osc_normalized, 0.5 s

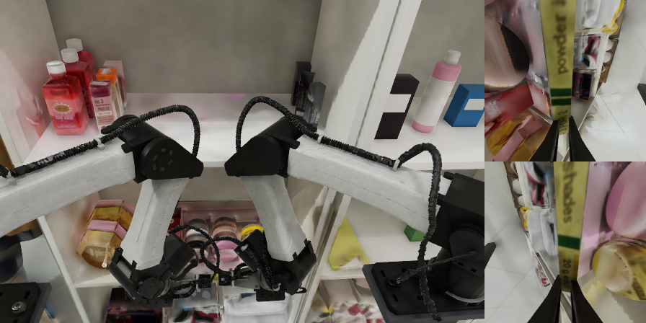R 266 -131 30, 56 0 -83, 83 0 56, 13. L 268 114 31, 57 -1 -82, -82 2 -57, 14. Camera -230 13 769, 79 -11 -60, -10 -99 5

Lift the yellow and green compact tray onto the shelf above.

[-0.003, 0.037, 0.446, 0.005, 0.019, -0.005, 1.00, -0.006, 0.023, 0.445, -0.006, 0.025, 0.006, 1.00]
